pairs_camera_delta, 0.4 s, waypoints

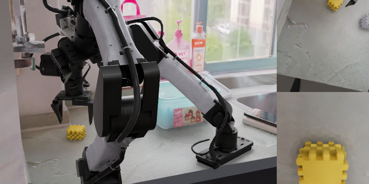R -200 89 1360, 2 95 30, 99 2 -11, 91. L -130 -49 986, -20 57 79, 80 -36 47, 92. Camera 558, 0 -95 -30

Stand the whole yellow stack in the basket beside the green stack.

R: position x=+4 y=+36 z=+11 rotation rx=+0.2 ry=+0.1 rz=-0.5 grip=+1 | L: rotation rx=-0.1 ry=+0.0 rz=+0.0
